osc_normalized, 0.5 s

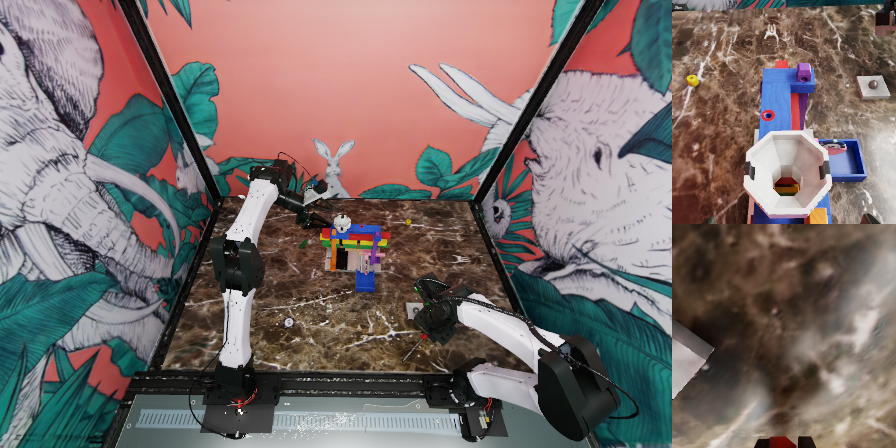R 150 -230 34, 3 -2 -100, -75 -66 -1, 14. L 426 78 246, -5 -87 -49, -100 5 0, 67. Camera -129 56 874, 64 -1 -77, 1 -100 1

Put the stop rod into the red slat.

[0.332, 0.224, 0.594, -0.194, -0.414, 0.170, 1.00, 0.000, 0.000, 0.000, 0.000, 0.000, 0.000, -0.39]
